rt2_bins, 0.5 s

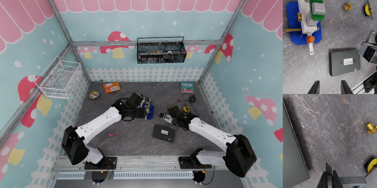R 252 -188 84, 44 0 -90, 82 -39 41, 8. L 255 22 189, 29 -50 -81, -29 -86 43, 31. Camera -125 46 876, 63 -1 -78, -1 -100 0

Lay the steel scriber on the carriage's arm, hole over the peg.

0 121 166 131 120 111 193 255 128 128 128 128 128 128 170
